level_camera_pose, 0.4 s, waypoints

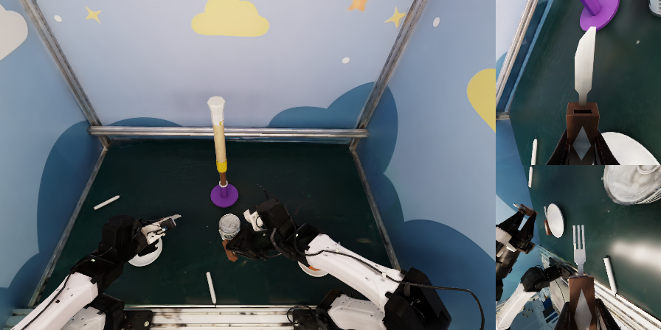R -28 732 295, -80 60 6, 60 80 -5, 23. L -277 771 382, 24 59 77, 45 64 -63, 24. Camera 885, 2 77 64, 100 -2 0
R493683324420560506560580495023 L431693346524559577545564437024

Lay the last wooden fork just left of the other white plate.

R506690324442579520581559501013 L431696340506576565569544442013
